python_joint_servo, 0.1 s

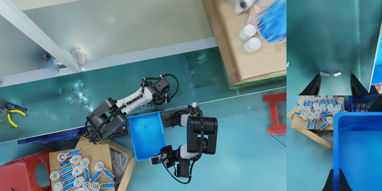R joints 164 97 22 0 43 69, -183 -30 -37, 0 71 -71, 100 0 0, 8. L joints -63 97 56 -52 1 38, 114 -32 15, -4 6 -100, -98 19 5, 49. Camera -18 12 1082, 16 -3 -99, -19 -98 0
right.servo_j([2.869, 1.689, 0.376, 0.000, 0.745, 1.199])
right.gripper.move(0.008)
left.servo_j([-1.104, 1.698, 0.971, -0.913, 0.011, 0.657])
left.gripper.move(0.049)

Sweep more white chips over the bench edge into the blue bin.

right.gripper.move(0.000)
left.servo_j([-1.197, 1.620, 0.874, -0.883, 0.064, 0.524])
